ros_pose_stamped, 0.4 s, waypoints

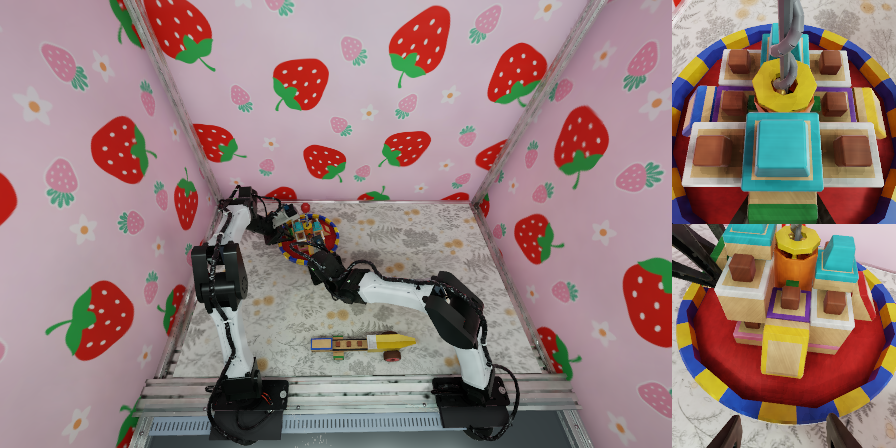R 365 123 130, 78 32 -54, 40 -91 5, 49. L 461 226 142, 21 -67 -71, -95 -30 1, 31. Camera -114 86 904, 63 -2 -78, -2 -100 2
right_pose: {position: {x: 0.3654, y: 0.1229, z: 0.1300}, orientation: {x: -0.857, y: -0.191, z: -0.473, w: 0.079}}
right_gripper: {position: 0.0492}
left_pose: {position: {x: 0.4606, y: 0.2259, z: 0.1419}, orientation: {x: 0.746, y: -0.547, z: 0.306, w: 0.228}}
left_gripper: {position: 0.0308}

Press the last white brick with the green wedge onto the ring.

right_pose: {position: {x: 0.3654, y: 0.1229, z: 0.1300}, orientation: {x: -0.857, y: -0.191, z: -0.473, w: 0.078}}
right_gripper: {position: 0.0502}
left_pose: {position: {x: 0.4598, y: 0.2259, z: 0.1363}, orientation: {x: 0.745, y: -0.548, z: 0.306, w: 0.227}}
left_gripper: {position: 0.0000}
